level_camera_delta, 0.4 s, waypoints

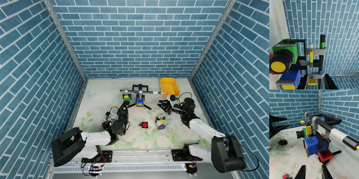R 185 667 423, -90 11 43, 43 0 90, 27. L -66 663 403, 6 -6 100, -4 -100 -5, 28. Camera 877, 1 77 64, 100 -1 0

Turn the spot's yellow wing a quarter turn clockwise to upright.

R500500500500500500500 L504508515498502503499
